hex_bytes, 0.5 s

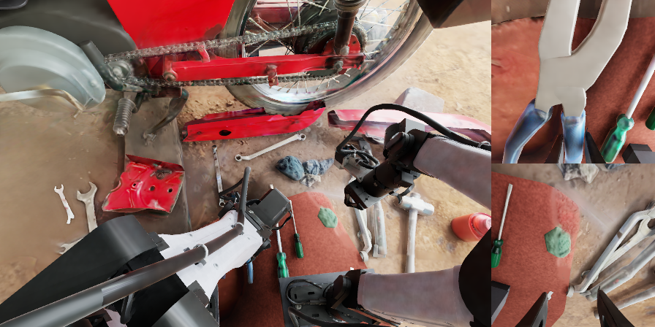R 316 549 178, 0 100 -1, 86 0 50, 44. L 33 604 70, 7 100 4, 96 -7 29, 17. Camera 703, 5 90 44, 100 -6 0

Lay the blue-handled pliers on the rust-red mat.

8008008008008008008516EE8419747DF83C874F3D
